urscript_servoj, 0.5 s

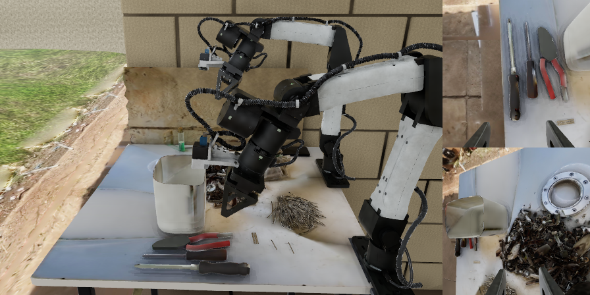R joints -9 90 96 -66 -27 5, 377 -213 270, 51 38 -77, 1 -90 -43, 31. L joints 6 79 67 -50 3 7, 334 256 169, 47 0 -88, -3 -100 -1, 55. Camera 316 879 546, 4 -92 -38, -100 -5 0
servoj([-0.1591, 1.5655, 1.6734, -1.1499, -0.4684, 0.0857]) # right
rq_move(170) # right
servoj([0.0999, 1.3791, 1.1771, -0.8796, 0.0495, 0.1220]) # left
rq_move(107) # left

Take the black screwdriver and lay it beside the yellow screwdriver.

halt
